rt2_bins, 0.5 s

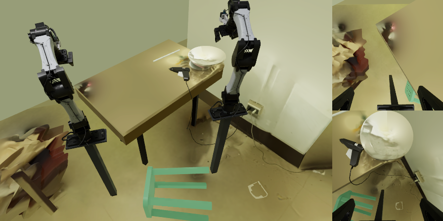R 278 -448 1004, 49 -1 -87, 1 -100 2, 95. L 271 446 993, 45 1 -89, 0 -100 -2, 95. Camera -777 97 1610, 69 -12 -72, -21 -98 -4

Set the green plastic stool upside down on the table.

0 128 128 128 128 128 128 0 95 88 102 141 139 69 0
